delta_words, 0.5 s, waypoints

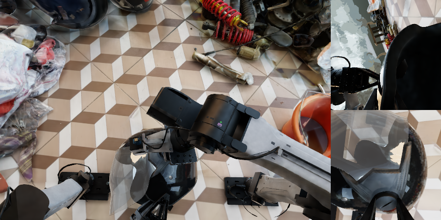R 0 488 49, -35 92 -17, -15 13 98, 31. L -10 507 -68, 55 15 82, -34 94 6, 22. Camera 725, -1 95 32, 100 1 0

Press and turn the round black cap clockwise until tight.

R right 2 up 4 away 2 tipaway 0 open 10 L left 1 down 3 tipnear 2 ccw 1 close 5
